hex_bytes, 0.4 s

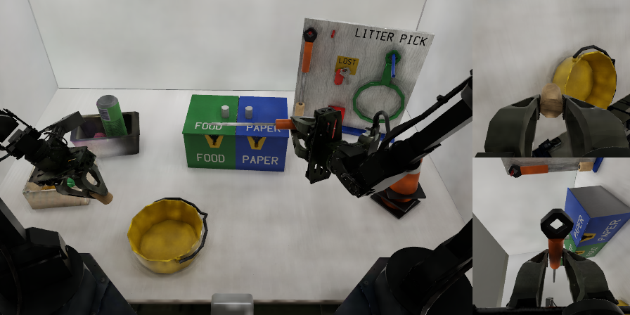R 120 477 584, -40 17 90, 0 98 -18, 20. L -286 567 480, 49 87 7, 86 -47 -19, 23. Camera 697, 0 70 72, 100 0 0

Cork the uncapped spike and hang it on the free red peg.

800800800800800800FFF9819C384252F8797AFFFF
